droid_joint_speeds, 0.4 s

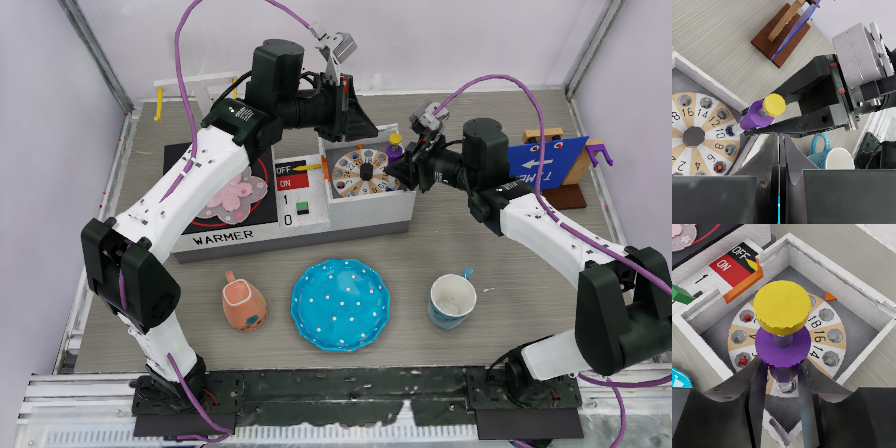R joints 19 81 51 12 -32 -9, 369 -86 210, 59 77 -25, 79 -61 -2, 20. L joints -33 100 100 -26 31 -17, 360 -36 323, 39 -85 -36, -71 -52 47, 0. Camera -193 7 938, 51 2 -86, -1 -100 -3

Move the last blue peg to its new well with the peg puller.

[0.01, 0.02, -0.05, 0.06, 0.03, 0.01, 1.00, -0.04, 0.08, 0.01, 0.08, -0.04, -0.02, 1.00]
